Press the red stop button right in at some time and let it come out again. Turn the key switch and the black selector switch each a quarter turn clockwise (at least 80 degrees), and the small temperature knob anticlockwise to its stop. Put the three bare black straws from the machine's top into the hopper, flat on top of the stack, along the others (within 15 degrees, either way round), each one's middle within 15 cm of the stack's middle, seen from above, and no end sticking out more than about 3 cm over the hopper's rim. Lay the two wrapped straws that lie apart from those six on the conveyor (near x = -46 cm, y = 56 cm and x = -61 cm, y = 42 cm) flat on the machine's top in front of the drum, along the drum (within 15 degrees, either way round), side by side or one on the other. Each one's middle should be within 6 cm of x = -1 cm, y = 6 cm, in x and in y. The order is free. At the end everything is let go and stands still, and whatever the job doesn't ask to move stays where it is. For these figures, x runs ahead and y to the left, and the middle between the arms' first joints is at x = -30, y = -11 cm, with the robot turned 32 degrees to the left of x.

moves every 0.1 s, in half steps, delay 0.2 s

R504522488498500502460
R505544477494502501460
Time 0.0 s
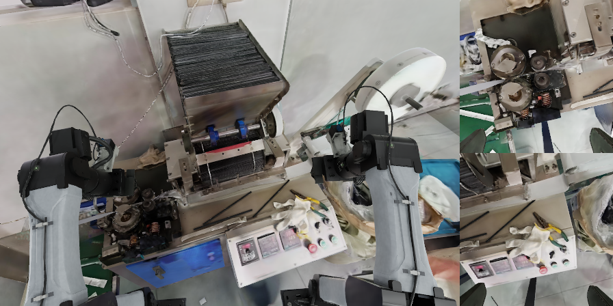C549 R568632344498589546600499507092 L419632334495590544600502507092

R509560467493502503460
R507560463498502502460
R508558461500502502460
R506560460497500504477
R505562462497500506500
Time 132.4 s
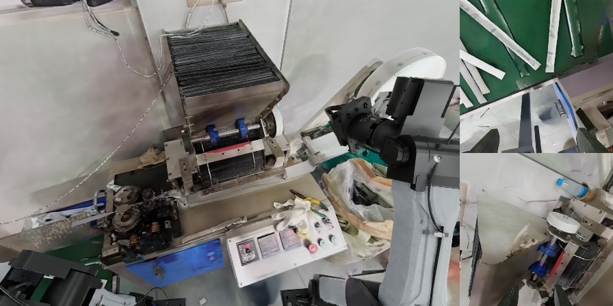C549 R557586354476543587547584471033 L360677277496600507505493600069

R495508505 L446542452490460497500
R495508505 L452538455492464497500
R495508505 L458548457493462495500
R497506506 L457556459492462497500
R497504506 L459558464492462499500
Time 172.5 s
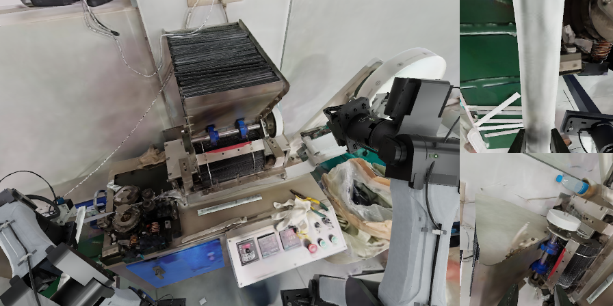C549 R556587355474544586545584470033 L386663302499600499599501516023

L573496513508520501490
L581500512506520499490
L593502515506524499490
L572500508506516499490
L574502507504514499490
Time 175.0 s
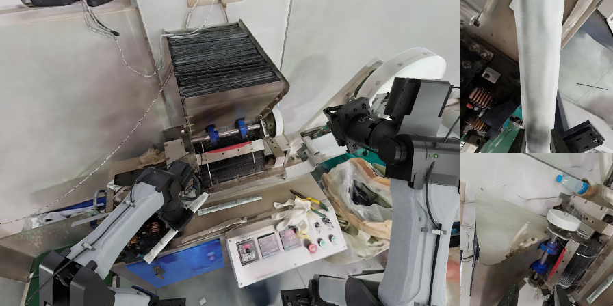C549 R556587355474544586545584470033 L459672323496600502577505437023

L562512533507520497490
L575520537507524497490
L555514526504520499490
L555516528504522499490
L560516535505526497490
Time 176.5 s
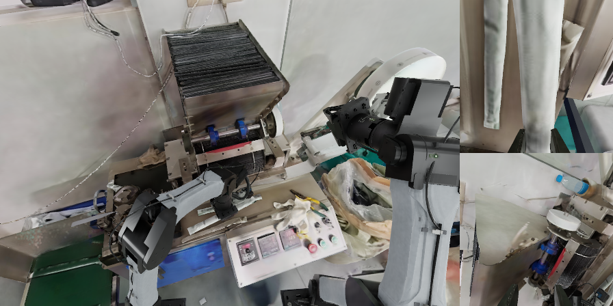C549 R556587355474544586545584470033 L490693342496600505543506410022

L515526524502522498490
L511516522503518496490
L507514519503514496490
L504516517503512496490
L504516515503512496490
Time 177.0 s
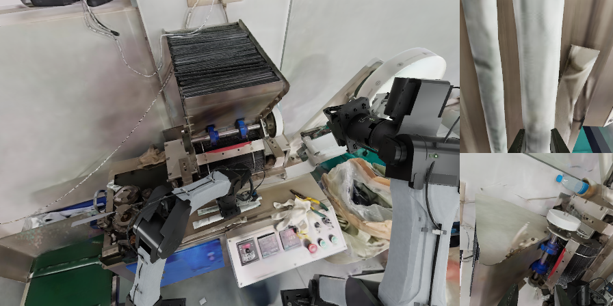C549 R556587355474544586545584470033 L492701345495600504533505406022

L500514512502510498490
L497516508500510498490
L495518507500508500490
L493518505498508500490
L492516503
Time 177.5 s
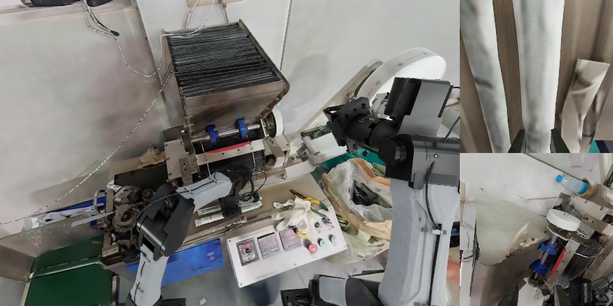C549 R556587355474544586545584470033 L494704347497600506528507404022

L493508503
L493504503
L493502505
L493502505
L493502505
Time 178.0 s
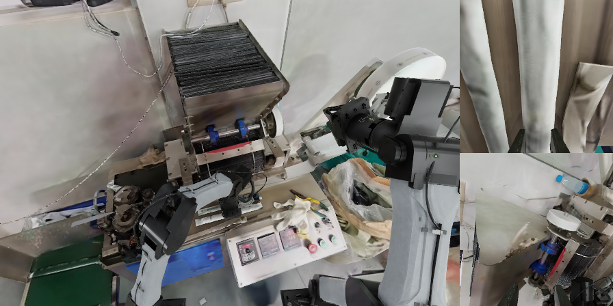C549 R556587355474544586545584470033 L494706347496600505526506404022

L493502505
L493502505
L495502503
hold
L499502496
L499502496
L499502496
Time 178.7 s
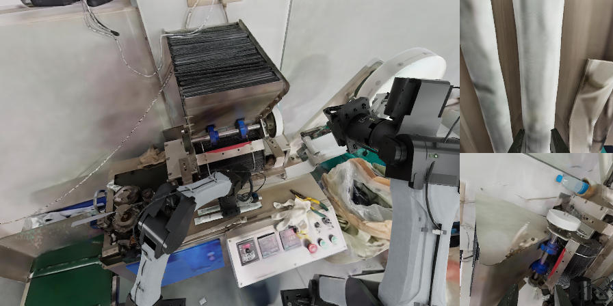C549 R556587355474544586545584470033 L493706348496600506526506404022

L499502496
L499502496
L499502496
L499502496
L499502496
L499502496
L499502496
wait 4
L500498500500500498514
L500498500500500498511
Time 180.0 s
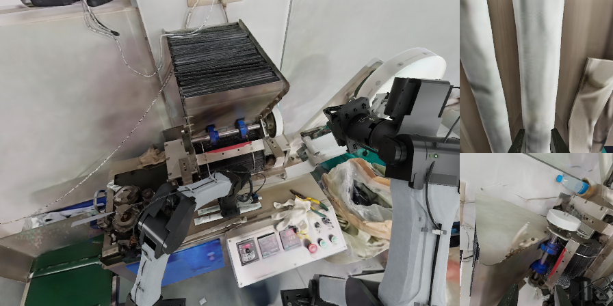C549 R556587355474544586545584470033 L493706348496600505526506404022

L500498500500500500507
L502496500
L502496502
L502496502
L504470501500498498500
L506446501500496498500
L501406496503488496500
L502370498507480493500
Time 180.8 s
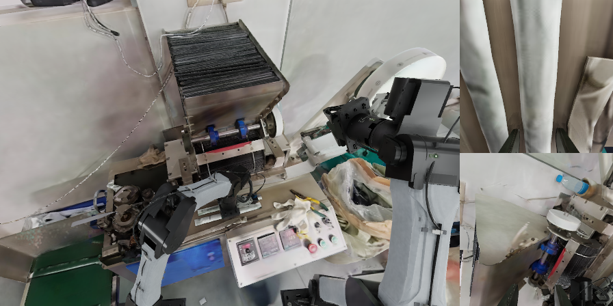C549 R556587355474544586545584470033 L491706346494600502525504403033

L484356484512468490500
L471354474514458486500
L454366457510452487500
L440384441503448490500
L437398432501446492500
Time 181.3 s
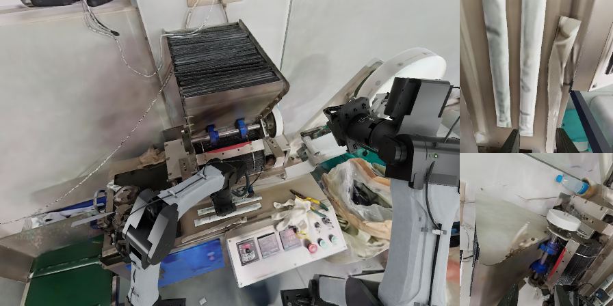C549 R556587355474544586545584470033 L485684340494600502540504409033

L437402432501446490500
L448412442501452490500
L458426454501460490500
L478454471501472494500
L492474485501482494500
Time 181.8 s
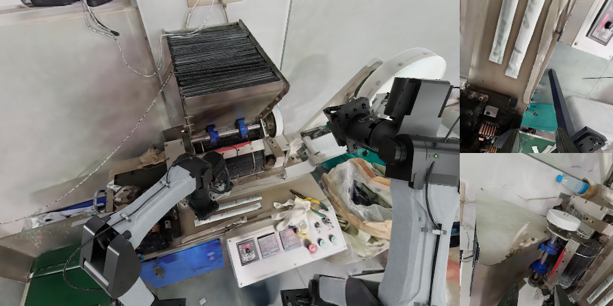C549 R556587355474544586545584470033 L473668329496600500563502422033

L499482492503490496500
L501484492503492496500
L501484492503494496500
L499484492503494496500
L499484492503496496500
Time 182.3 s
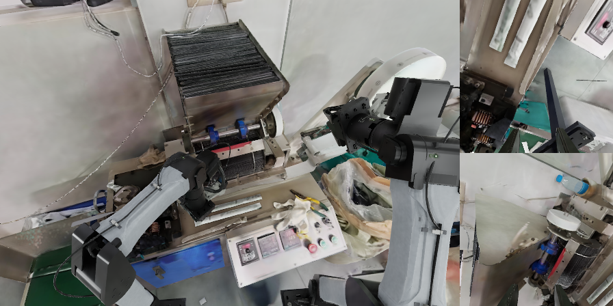C549 R556587355474544586545584470034 L471665327497600499569502428033

L499484492
L499484492
L499482492
L499484492
L501484494
L501486494
L501486494
L501486494
L501486494
L501486494
L501488496
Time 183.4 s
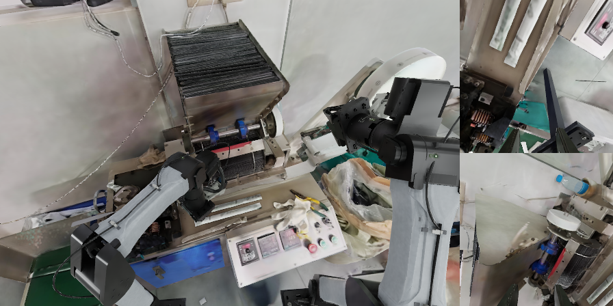C549 R556587355474544586545584470034 L471665326497600499570502428033

L502492498
hold
hold
hold
hold
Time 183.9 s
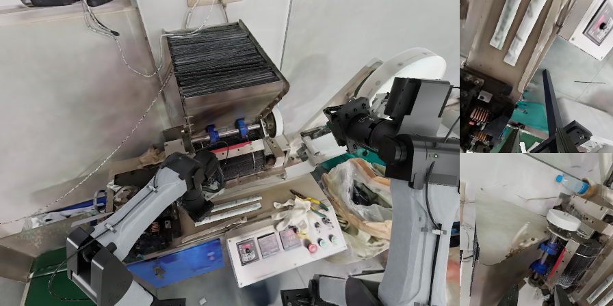C549 R556587355474544586545584470034 L471664325498600500571501429033

hold
hold
hold
hold
hold
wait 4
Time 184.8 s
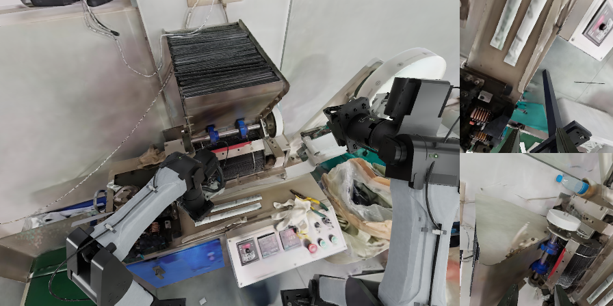C549 R556587355474544586545584470034 L471663326498600500571501429033

done
